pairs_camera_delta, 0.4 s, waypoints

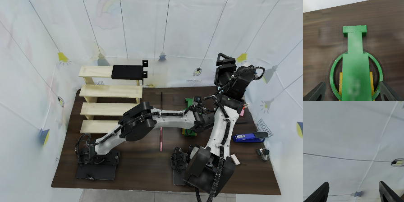R 295 -164 708, -2 -78 62, 22 60 77, 75. L 211 75 875, 8 -18 98, 99 15 -6, 80. Camera 855, 0 -51 -86

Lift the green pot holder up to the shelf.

R: position x=-5 y=-6 z=-19 rotation rx=+3.9 ry=+0.3 rz=-1.6 grip=-1 | L: position x=+6 y=-7 z=+0 rotation rx=+2.7 ry=+0.7 rz=-1.6 grip=-1
